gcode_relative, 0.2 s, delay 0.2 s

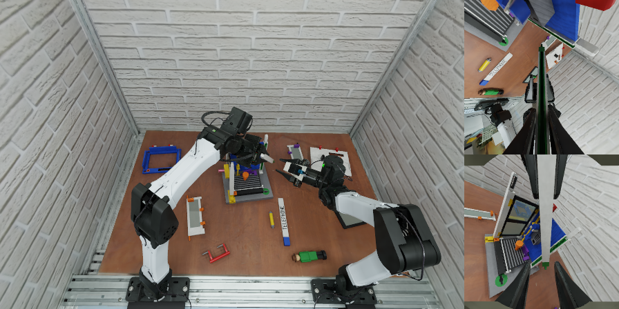R 381 -117 200, 54 83 -18, 74 -36 56, 35. L 360 -43 279, 21 -71 -67, 74 -34 59, 16. Camera -121 68 897, 62 0 -78, 1 -100 1

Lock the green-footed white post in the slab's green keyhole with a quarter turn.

T1 G91 G1 X0.0 Y0.0 Z0.0 A0.0 B0.0 C0.0 S36.0
T2 G91 G1 X-0.3 Y-0.3 Z-0.4 A0.2 B0.1 C-0.2 S0.0
